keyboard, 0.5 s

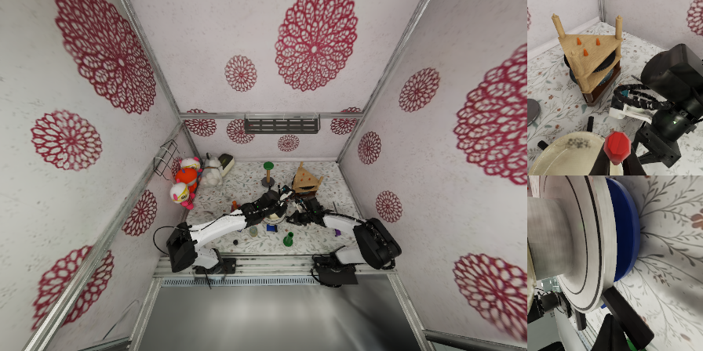R 143 839 350, -76 64 10, 65 76 4, 0. L 110 663 377, 67 50 54, 63 -1 -77, 12. Camera 897, 0 77 64, 100 1 0

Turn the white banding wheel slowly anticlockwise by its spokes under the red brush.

R> d13 f1 w32 i19 q12 l1 L> x12
